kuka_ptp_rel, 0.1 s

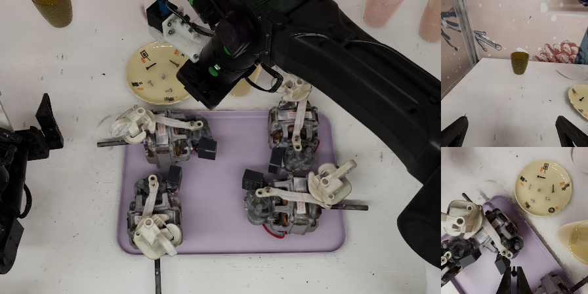R joints 40 119 114 -61 -8 -12, 368 30 177, 22 36 -91, 80 -60 -5, 5. L joints -1 90 12 70 -9 -1, 368 321 128, 98 13 -16, 14 -99 0, 91. Camera -2 1 728, 44 -1 -90, -1 -100 0

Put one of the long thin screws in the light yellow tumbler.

R: PTP_REL {A1 -0.80, A2 1.49, A3 2.16, A4 -1.21, A5 1.06, A6 1.56}
R: GRIP(0.0)
